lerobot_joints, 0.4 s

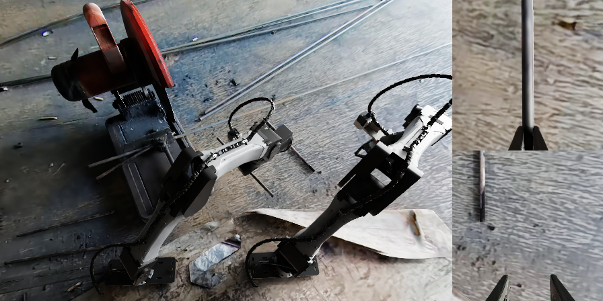R joints -52 120 109 -77 -26 -84, 308 -491 128, 36 24 -90, 53 -85 -2, 38. L joints -53 134 113 -70 -22 -88, 319 -114 48, 30 23 -93, 57 -82 -2, 10. Camera -101 -32 842, 52 -3 -86, -5 -100 0
{"right_j1.pos": -52.4, "right_j2.pos": 120.3, "right_j3.pos": 109.2, "right_j4.pos": -77.5, "right_j5.pos": -25.6, "right_j6.pos": -83.7, "right_grip.pos": 41, "left_j1.pos": -53.3, "left_j2.pos": 133.6, "left_j3.pos": 113.5, "left_j4.pos": -70.5, "left_j5.pos": -22.2, "left_j6.pos": -88.5, "left_grip.pos": 11}

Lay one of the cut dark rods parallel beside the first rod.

{"right_j1.pos": -52.4, "right_j2.pos": 120.3, "right_j3.pos": 109.2, "right_j4.pos": -77.5, "right_j5.pos": -25.6, "right_j6.pos": -83.7, "right_grip.pos": 41, "left_j1.pos": -54.1, "left_j2.pos": 136.0, "left_j3.pos": 117.9, "left_j4.pos": -70.7, "left_j5.pos": -25.1, "left_j6.pos": -86.5, "left_grip.pos": 0}
